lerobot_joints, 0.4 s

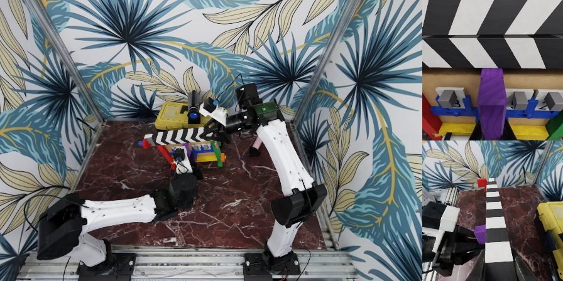R joints 19 103 121 -72 -54 -46, 334 -47 376, 6 88 -47, 100 -9 -4, 25. L joints -64 90 55 26 -64 -20, 312 5 272, 100 -2 -8, 0 -98 21, 15. Camera -109 -63 898, 62 -1 -79, 0 -100 2
{"right_j1.pos": 19.0, "right_j2.pos": 102.8, "right_j3.pos": 120.7, "right_j4.pos": -71.5, "right_j5.pos": -53.6, "right_j6.pos": -46.2, "right_grip.pos": 27, "left_j1.pos": -64.3, "left_j2.pos": 90.3, "left_j3.pos": 54.7, "left_j4.pos": 26.5, "left_j5.pos": -63.6, "left_j6.pos": -20.4, "left_grip.pos": 17}

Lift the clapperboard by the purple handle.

{"right_j1.pos": 18.7, "right_j2.pos": 102.8, "right_j3.pos": 124.2, "right_j4.pos": -67.7, "right_j5.pos": -58.2, "right_j6.pos": -41.5, "right_grip.pos": 20, "left_j1.pos": -64.8, "left_j2.pos": 92.0, "left_j3.pos": 53.8, "left_j4.pos": 21.9, "left_j5.pos": -62.7, "left_j6.pos": -19.0, "left_grip.pos": 0}
